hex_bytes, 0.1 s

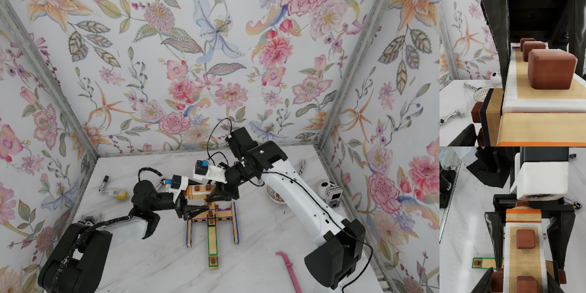R -46 592 380, -72 69 -5, -6 1 100, 42. L -63 644 396, 100 -4 6, 6 0 -100, 76. Camera 866, -2 72 70, 100 2 0

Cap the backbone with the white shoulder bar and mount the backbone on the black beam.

8037FF803808806803FFF8037F880580C8017FF5CF
